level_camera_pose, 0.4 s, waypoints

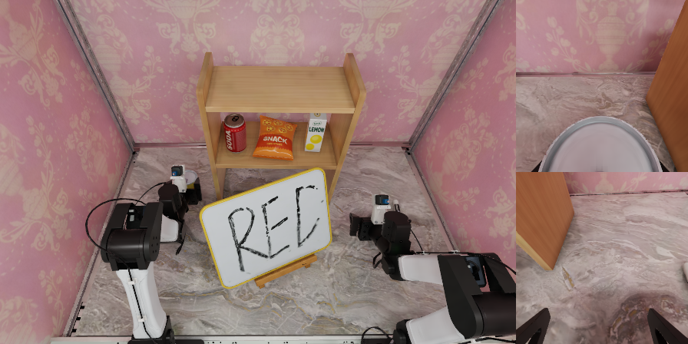R 345 821 486, -6 48 87, 100 5 4, 92. L -249 805 622, 3 24 97, 100 -2 -3, 73. Camera 882, 0 77 63, 100 0 0
R586705372494548587600505504092 L438701405503524597600498497073

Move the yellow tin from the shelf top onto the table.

L436700412498504600600499502055
